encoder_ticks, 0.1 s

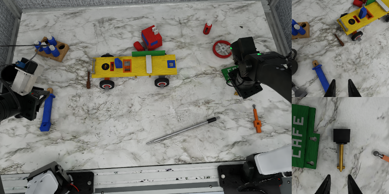R joints 5 91 55 -46 18 73, 295 -328 58, 16 -30 -94, -93 -37 -4, 26. L joints 25 57 56 -62 33 46, 240 314 212, 58 -33 -75, -50 -87 0, 19. Camera -24 27 790, 38 -1 -93, -5 -100 -1
2109,3078,2671,1530,2251,2882,26,2327,2691,2691,1343,2418,2573,19

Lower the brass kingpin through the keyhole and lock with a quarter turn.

2113,3087,2669,1534,2294,2888,27,2327,2691,2691,1343,2417,2573,20
